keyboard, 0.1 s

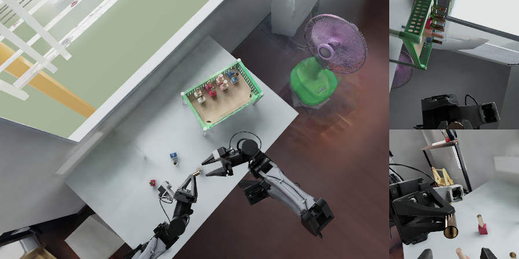R 44 1071 32, -94 7 -34, -30 33 90, 44. L -13 1073 -3, 28 -2 96, -27 -96 6, 14. Camera 1322, 0 99 17, 100 0 0

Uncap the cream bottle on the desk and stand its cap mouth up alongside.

L> x14
